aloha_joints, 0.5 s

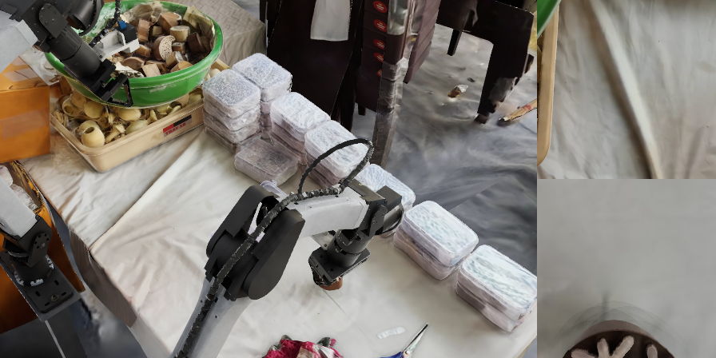R joints -2 126 99 -63 -17 -86, 422 -194 42, 1 28 -96, 100 -9 -2, 54. L joints 14 78 98 -83 6 11, 281 281 302, 46 0 -89, 2 -100 1, 93. Camera -118 -596 917, 50 53 -68, 73 -68 0
[0.239, 1.358, 1.705, -1.445, 0.111, 0.190, 1.00, -0.026, 2.200, 1.736, -1.108, -0.292, -1.504, 0.58]

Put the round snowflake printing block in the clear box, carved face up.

[0.239, 1.358, 1.705, -1.445, 0.111, 0.190, 1.00, 0.212, 2.071, 1.784, -1.238, -0.165, -1.270, 0.14]
